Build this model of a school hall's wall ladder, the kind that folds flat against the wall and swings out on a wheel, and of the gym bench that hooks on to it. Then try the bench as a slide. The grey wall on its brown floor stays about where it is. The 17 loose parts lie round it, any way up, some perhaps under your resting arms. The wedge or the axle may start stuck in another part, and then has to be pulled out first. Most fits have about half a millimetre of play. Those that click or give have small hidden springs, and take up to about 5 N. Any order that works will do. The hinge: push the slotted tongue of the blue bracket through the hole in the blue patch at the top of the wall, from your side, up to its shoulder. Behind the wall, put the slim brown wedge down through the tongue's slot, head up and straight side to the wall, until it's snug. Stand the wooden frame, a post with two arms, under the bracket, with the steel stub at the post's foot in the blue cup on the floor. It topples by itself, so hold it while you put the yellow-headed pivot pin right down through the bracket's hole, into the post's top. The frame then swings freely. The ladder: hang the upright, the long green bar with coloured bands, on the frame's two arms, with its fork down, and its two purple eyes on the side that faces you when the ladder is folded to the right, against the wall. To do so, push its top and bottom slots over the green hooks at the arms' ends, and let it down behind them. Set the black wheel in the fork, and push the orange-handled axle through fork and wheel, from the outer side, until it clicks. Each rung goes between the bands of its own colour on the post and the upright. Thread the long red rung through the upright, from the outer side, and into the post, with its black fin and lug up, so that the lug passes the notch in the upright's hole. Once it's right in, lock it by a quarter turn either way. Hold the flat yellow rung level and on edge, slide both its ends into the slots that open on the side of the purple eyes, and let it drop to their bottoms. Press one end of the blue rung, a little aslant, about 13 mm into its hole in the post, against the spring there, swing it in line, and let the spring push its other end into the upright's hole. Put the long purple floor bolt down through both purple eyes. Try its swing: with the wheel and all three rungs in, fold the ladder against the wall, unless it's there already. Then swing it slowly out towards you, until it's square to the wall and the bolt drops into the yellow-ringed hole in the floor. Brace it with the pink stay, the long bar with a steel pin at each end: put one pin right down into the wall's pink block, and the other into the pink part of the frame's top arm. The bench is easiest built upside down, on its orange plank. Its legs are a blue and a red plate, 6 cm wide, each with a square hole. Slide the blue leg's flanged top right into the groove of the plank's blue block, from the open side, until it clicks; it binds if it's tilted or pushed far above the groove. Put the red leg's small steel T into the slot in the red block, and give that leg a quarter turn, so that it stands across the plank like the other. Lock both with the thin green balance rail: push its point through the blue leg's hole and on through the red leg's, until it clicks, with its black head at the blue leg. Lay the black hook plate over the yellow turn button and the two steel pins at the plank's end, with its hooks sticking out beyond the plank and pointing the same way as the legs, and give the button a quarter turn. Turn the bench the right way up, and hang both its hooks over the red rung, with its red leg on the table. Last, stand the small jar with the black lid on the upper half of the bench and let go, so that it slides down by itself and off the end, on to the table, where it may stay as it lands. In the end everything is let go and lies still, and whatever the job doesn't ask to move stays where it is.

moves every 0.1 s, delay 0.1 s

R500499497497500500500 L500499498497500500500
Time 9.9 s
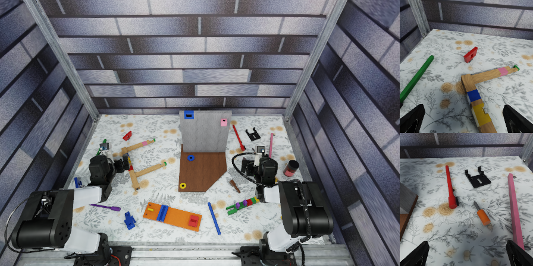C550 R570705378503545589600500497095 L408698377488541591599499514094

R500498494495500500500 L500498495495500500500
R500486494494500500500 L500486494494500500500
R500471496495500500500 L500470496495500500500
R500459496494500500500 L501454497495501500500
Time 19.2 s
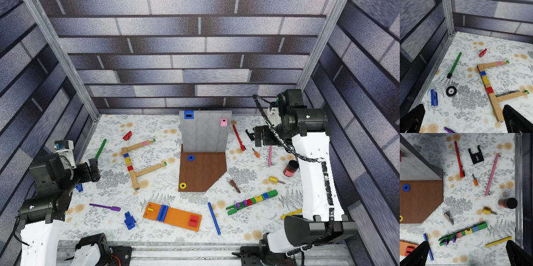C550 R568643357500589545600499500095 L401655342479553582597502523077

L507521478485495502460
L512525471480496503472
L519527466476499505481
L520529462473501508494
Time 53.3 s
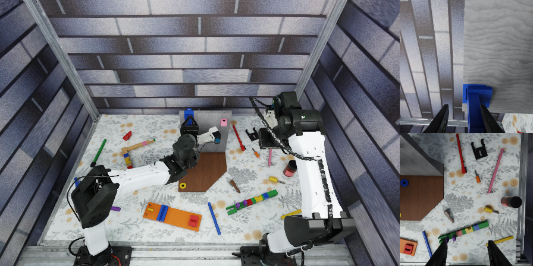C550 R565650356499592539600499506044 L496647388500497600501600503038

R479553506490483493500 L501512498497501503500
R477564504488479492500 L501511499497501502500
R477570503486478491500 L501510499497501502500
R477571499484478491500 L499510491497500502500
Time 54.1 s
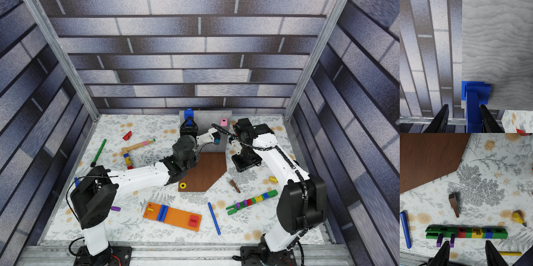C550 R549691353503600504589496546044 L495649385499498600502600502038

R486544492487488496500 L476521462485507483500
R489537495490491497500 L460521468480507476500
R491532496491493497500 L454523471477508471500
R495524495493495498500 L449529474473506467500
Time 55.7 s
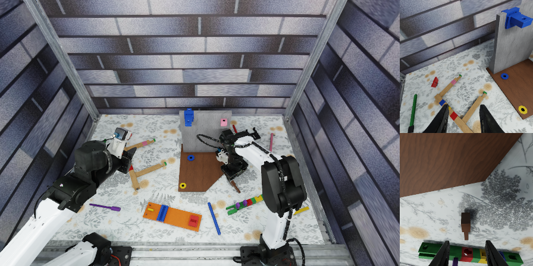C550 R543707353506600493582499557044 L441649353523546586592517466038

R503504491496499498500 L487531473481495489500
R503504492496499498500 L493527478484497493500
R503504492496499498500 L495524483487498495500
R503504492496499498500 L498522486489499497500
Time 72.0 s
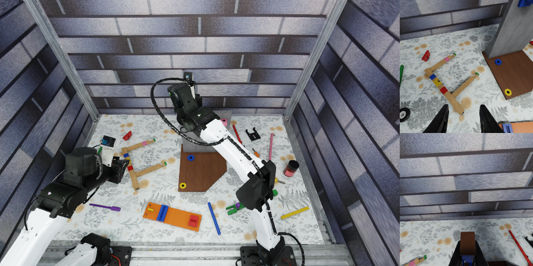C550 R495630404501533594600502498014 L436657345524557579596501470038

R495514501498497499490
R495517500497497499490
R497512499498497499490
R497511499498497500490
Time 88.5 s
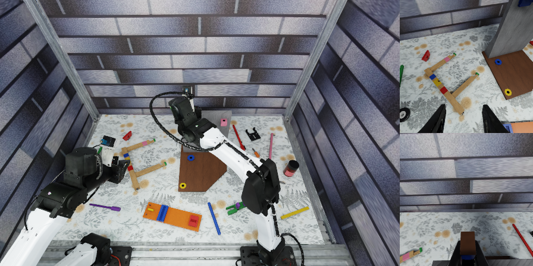C550 R495645403500536593600500500024 L436657346524558578596500471052

L494525509479491499500
L491531512472487498500
L489536512468485498500
R500496492 L486542513464482498500
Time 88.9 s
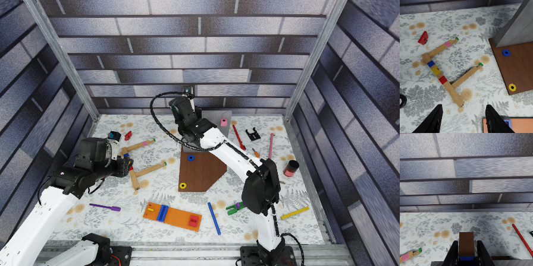C550 R495645403500536593600500499024 L434668352515577562598495482053

R501495485 L486544512462481497500
R504493474498499497500 L486546511460479497500
R506491465496498495500 L486546509459478497500
R517489459493494488500 L486544507461478497500
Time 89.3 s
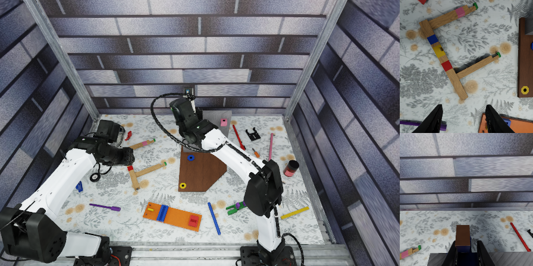C550 R495643398500537593600499501024 L430683361507595530599491505053

R530490458489491483500 L486542505462477497500
R547495460485489476500 L487538502466478498500
R554500462482486472500 L489534500468480498500
R562513465478485468500 L491529496472482499500
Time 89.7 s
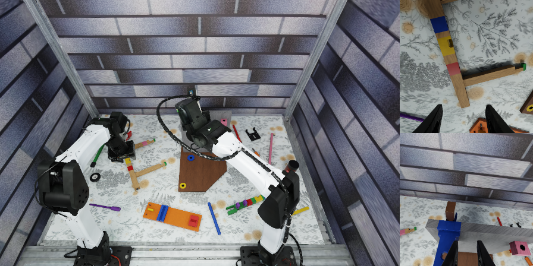C550 R507636387499545590598483509024 L425697369506600501596494528053

R562523465475484467500 L492524495474484499500
R559533464473483467500 L494520492478486499500
R556538463471482467500 L495517492481488499500
R555542464469483469500 L497512488484492499500
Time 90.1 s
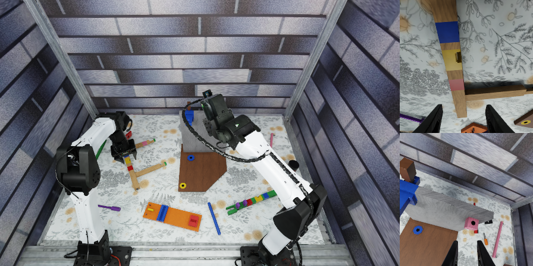C550 R528639379506561579588459525024 L423705373508599487591499541053

R554542465469483470500 L499508486487495500500
R552545466468483472500 L500504484489496500500
R551547466466483474500 L500502484490497500500
R549548469466483477500 L500502484490498500500
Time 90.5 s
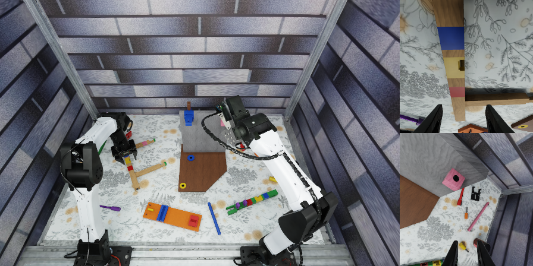C550 R546650372518577561570447547024 L422707374508598484590500544053

R548549471465483479500 L500503485490498500500
R546554474464482482500 L500503485491498500500
R544556477463482484500 L500502485491498500500
R541563481463483487500 L500501485491498500500
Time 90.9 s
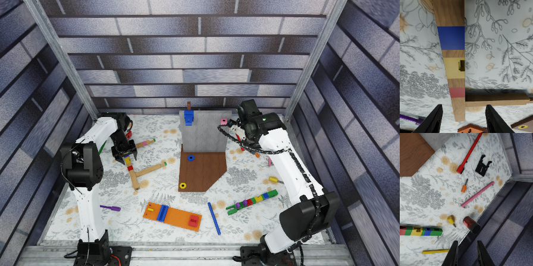C550 R564662366529587539554451569024 L422707374508598483590500545053

R539568484463483489500 L500501485491498500500
R536569485465484493500 L500501485491498500500
R533568487468485496500 L500501485491498500500
R528564489473487498500 L500501485491498500500
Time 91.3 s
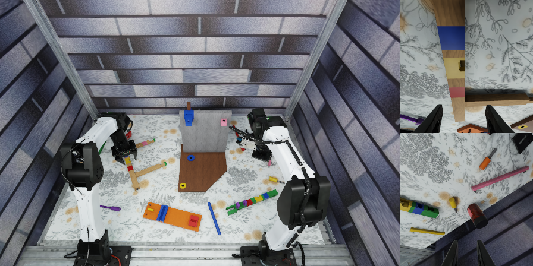C550 R578682362536592512541472587024 L422707374508598482589501545053

R523561490476488500500 L500501486492499500500
R518555491480490501500 L500500488494499500500
R515550491483492501500 L500499492496500500500
R511543489486494502500 L500499495
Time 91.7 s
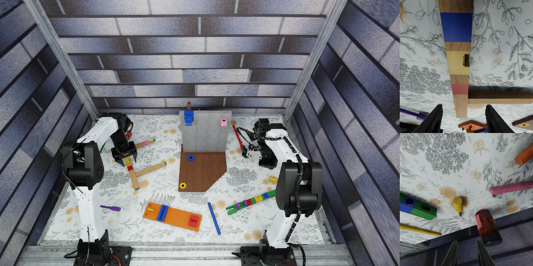C550 R586698361537593499534488593024 L422708371509597477589503546053

R508538488488496502500 L500499495
R505529488490497502500 L500499496
R502522488491498502500 L500499496
R500517487491498502500 L500499496
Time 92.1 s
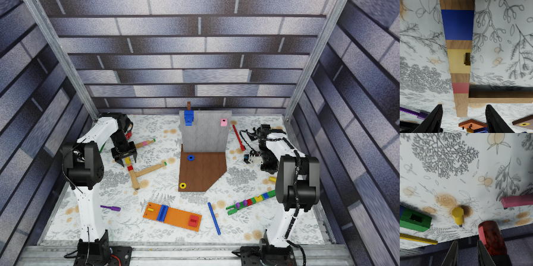C550 R589706361537593495532492594024 L422707371509597477589503546053

R499514487491499502500 L500500496
R499513486491499502500 L500500497
R498513485491499502500 L500500497
R498512485491499502500 L500500497
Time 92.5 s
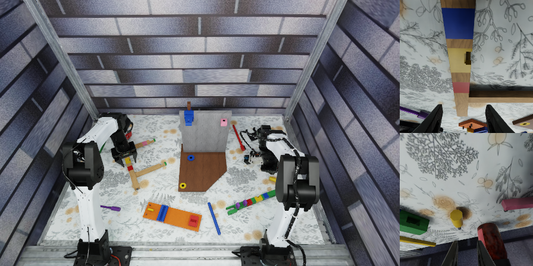C550 R589706361537593496532492595024 L422707371509597476589503546053

R498511485491499502500 L500500498
R498511486491499502500 L500500498
R498510486491500501500 L500500498
R498510486491500502500 L500500498
R498510486491500502500 L500500498
R498510486491500502500 L500500498
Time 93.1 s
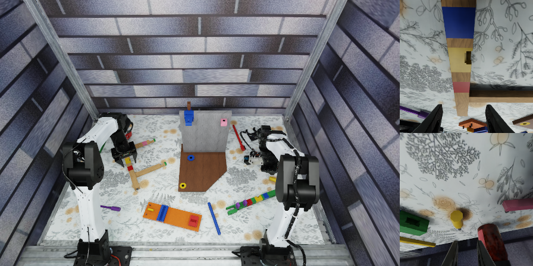C550 R590707361537593496531492595024 L422707370509597476589504546053

R498510486491500502500
R498510486491500502500
R497508486492500501500
R497504489494500501500
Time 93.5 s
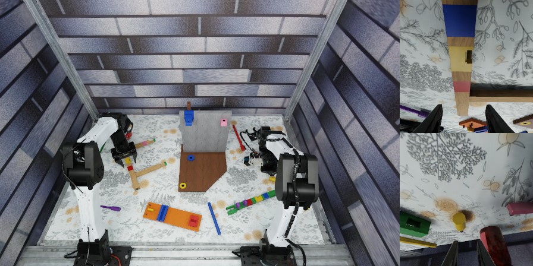C550 R590709359537593491531496595024 L422707370509597476589504546053

R498502492497499501500
R498502494
R498501495
R498500496
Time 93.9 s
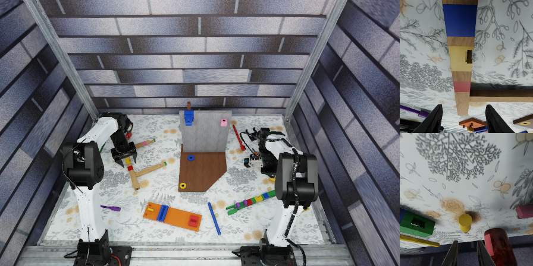C550 R590709358537592490531498595024 L422707370509597476589504546053

R498500497
R498500497
R498500497
R498500497
R498500497
R498500497
R498499497
R498499498
R499499498
R499499498
R499498499499500500524 L499506501501500499500
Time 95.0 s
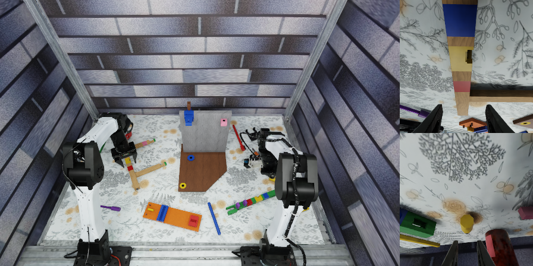C550 R589710358537592489531499595024 L422707370509597475589504546053

R499498499500500500524 L499512502503501499500
R498502503502499505513 L499520499
R499507506505498510500 L499523498502501500500
R504511505506499511500 L500518501504501500500
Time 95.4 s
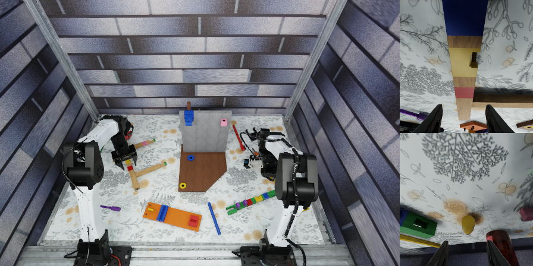C550 R589711357534594489531500595047 L422713367509596472589505546053

R508511505507500509500 L500512504505501500500
R507506507507500507500 L500509504504501500500
R504504508507499504500 L501504505504501500500
R501502508506499503500 L501501505504501500500
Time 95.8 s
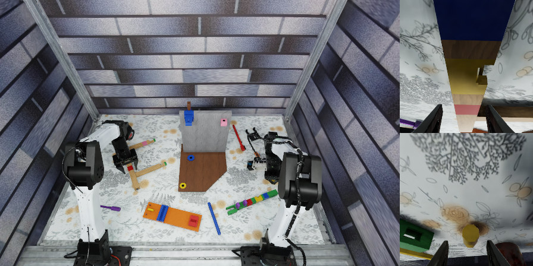C550 R592716356526596490532501595047 L422716367509596473589505546053

R500503505504499502500 L500501504503501500500
R501503505504499501500 L500501503503501500500
R501502504503500500500 L501500503503501500500
R501502503 L501501502
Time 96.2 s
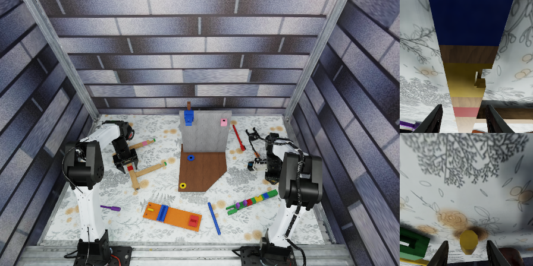C550 R593717356525596491531501595047 L422717367509596473589505546053

R501501504 L501501502
R501502503 L501501502
R501501502 L501500503
R501501502 L501499504503501500500
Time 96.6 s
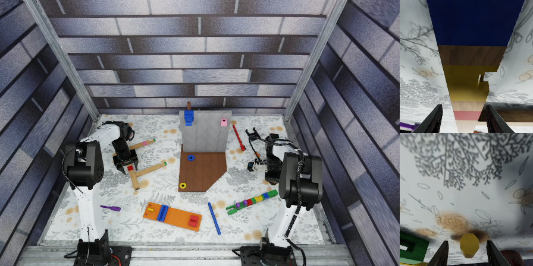C550 R593718356525596492531500595047 L422718366509596473589505546053

R501500503501500501500 L501499504503501500500
R501500503 L501498503503501500500
R501499503 L501498503503501500500
R500499504 L501498503503501500500
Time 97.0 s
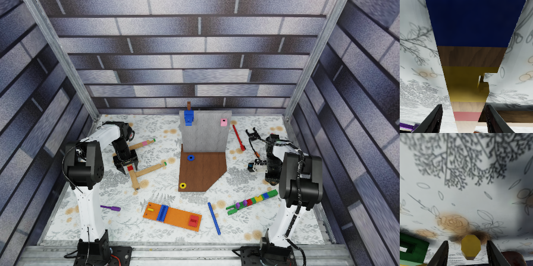C550 R593718356525596491531500595047 L422718366509596473589505546053

R500499504 L501498503503501500500
R500499504 L501498503503501500500
R500499504 L501498503
R500499504 L501497503
R500499504 L500496503
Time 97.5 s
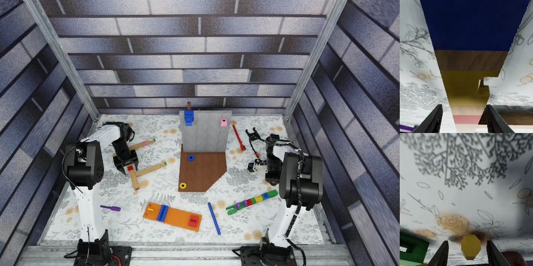C550 R593718356525597491531500595047 L422718367509596473589504546053

R500499504 L500496502
R500499504 L500496502
R500499504 L501496502
R500499503 L501496502
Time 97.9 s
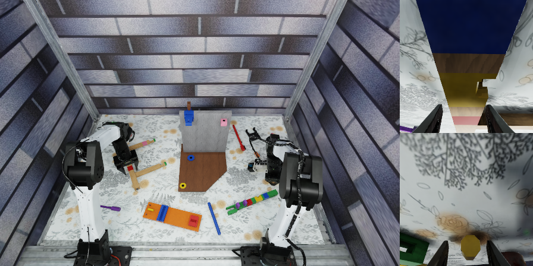C550 R593718356524597492531500595047 L422719367509596474589504545053

L501496502
L500495502
L500495502
L500496502
L500496502
L500496502
L500496501
L500496502
L500496501
L500496501
L500496501
L500496501
L500496501
L500496501
L500497501
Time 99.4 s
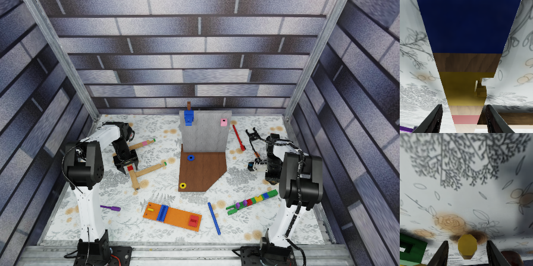C550 R593718357524597492531500595047 L422718367509596475589504545053

L500498501
hold
hold
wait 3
R500500500500500499460 L500500500500500500460
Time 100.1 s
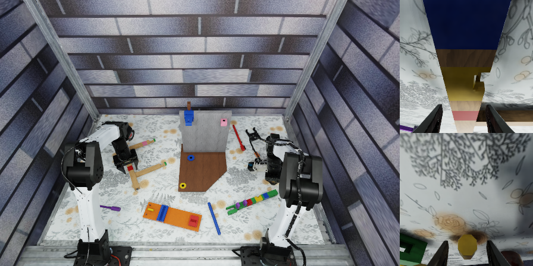C550 R593718357524597492531500595047 L422718367509596475589503545053

R501500500500500499460 L500500500500500500460
R501500500500500500473 L500500500500500500465
R501500499500500500484 L500500500500500500476
R501500500500500500484 L500500500500500500476
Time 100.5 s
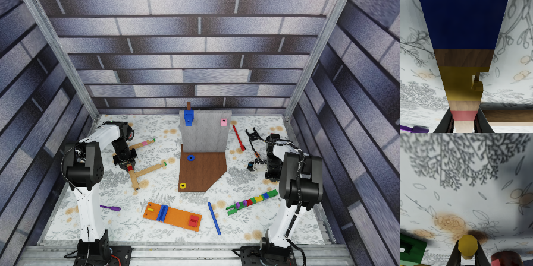C550 R593718357524597492531500595017 L422717367509596475589503545024

R500500500500500499484 L500500500500500500476
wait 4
R501493496499500500490 L500491497498500500490
R500486493497500500490 L500482493
R497475494499503502490 L501470494
R493467495502505503490 L500460497
R483461493508511505490 L504454497504501503490
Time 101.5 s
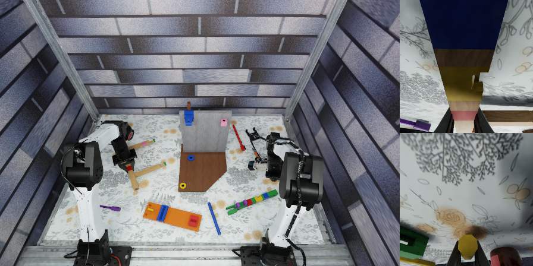C550 R593715357524597491533500595017 L422713367509596474589504545024

R474457491513516508490 L507454492507503505490
R463453490520520511490 L513457481510506510490
R455454489523522514490 L519461475512509513490
R451456487525523517490 L520468473515512516490
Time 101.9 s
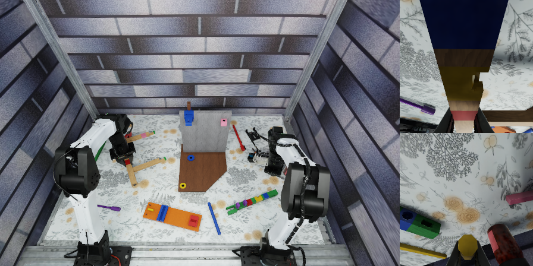C550 R585701356517598508547485587017 L426698363502599485592504539024

R452456489527524518490 L517473479520512518490
R454455490527524520490 L512477487525512518490
R455453492529523522490 L510478494528511518490
R457452494529523525490 L510477502531510516490
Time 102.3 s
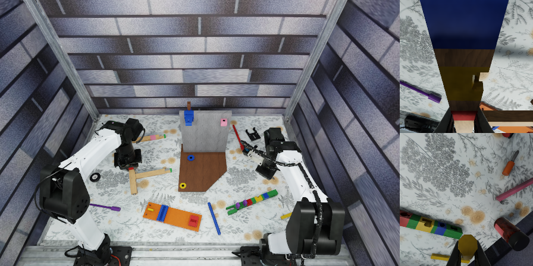C550 R571686352506595532567472569017 L434690353486599505597512523024

R459452493530523527490 L511477508533509515490
R462453494528521529490 L513475513535508513490
R464455494526519530490 L514474516537508511490
R468458497523516530490 L519471520539507508490
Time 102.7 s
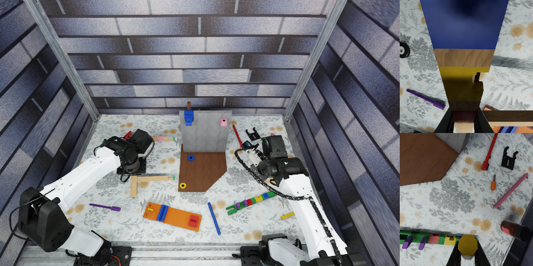C550 R559672348493582557584474547017 L439684349478591534598519511024

R471461498521514529490 L522469521540506505490
R476465500518511527490 L530466524541505501490
R479466502516509525490 L536465525541505497490
R484469503514506521490 L545466527540506492490
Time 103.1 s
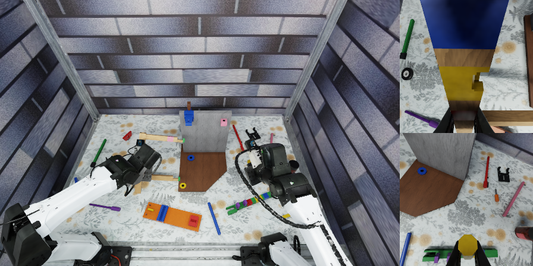C550 R552663345483569570593488534018 L448679350482575563598521503024

R485472503513504518490 L552467527539506488490
R488478503511502513490 L559471529536508485490
R490482503510501510490 L565473531533509482490
R493485504508501507490 L567476535530511481490
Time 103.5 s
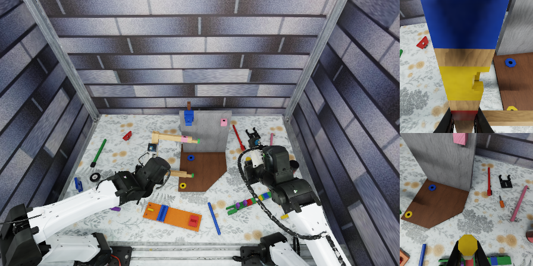C550 R549659345478563575595497531018 L463677354498556583599513494024

R495487504508500506490 L568481537528512481490
R496488504507500505490 L564481539528513482490
R496488504507500504490 L562478539527515482490
R496488504507500504490 L555475539528515483490
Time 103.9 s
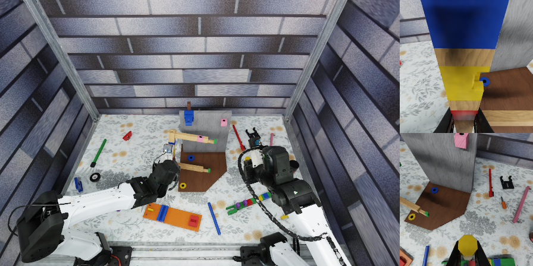C550 R549659345477562575595499530018 L480680363514541590598507482024

R497488504507500504490 L547473539528514484490
R497488504507500503490 L534475537528511486490
R497488504507499503490 L525476535527509487490
R497488504507499503490 L517481529524507489490
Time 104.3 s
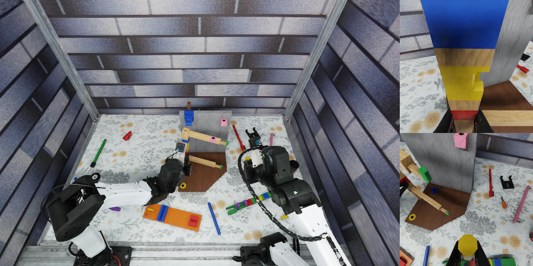C550 R549659345477562575595499530018 L491683373527524593595506471024

R497488504507499503490 L513485524522505491490
R497488504507499503490 L509491518518504492490
R497488504507499503490 L506497514514502493490
R497490504507499503490 L503497510511502494490
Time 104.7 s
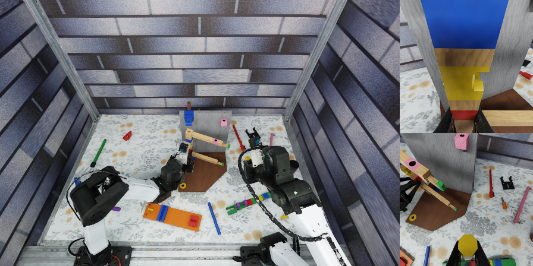C550 R548658345476561576595499530018 L494688379531515594594510467024

R497491503506500502490 L502497508509501494490
R497492503505500502490 L501492506508501493490
R498492503505500502490 L501490504507500493490
R499492503505500502490 L500490504506500494490
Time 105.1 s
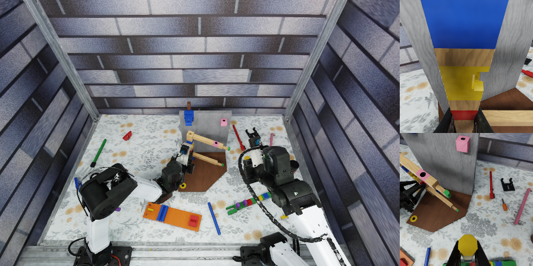C550 R548658345476560576595500531018 L494690380532513594594511467024

R499492503505500502490 L500491504506500494490
R499492503505500502490 L500491504506500494490
R499492503505500502490 L500491504506500494490
R498492503505500502490 L500491504505500494490
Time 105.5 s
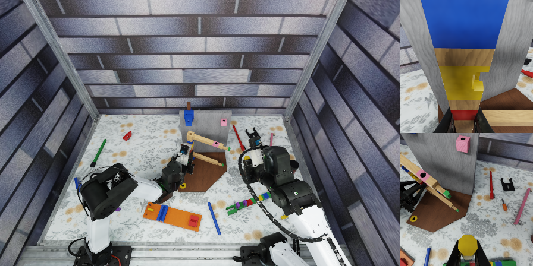C550 R548658345476560576595500531018 L494690380532513594594511467024

R498492503505500502490 L500491503505500494490
R498492503505500502490 L500491503505500494490
R499492503505500502490 L500491503505500494490
R499492503505500502490 L500491504505500494490
R499492503505500502490 L500491503505500494490
R498492503505500502490 L500491503505499494490
R498492503505500502490 L500491503505499494490
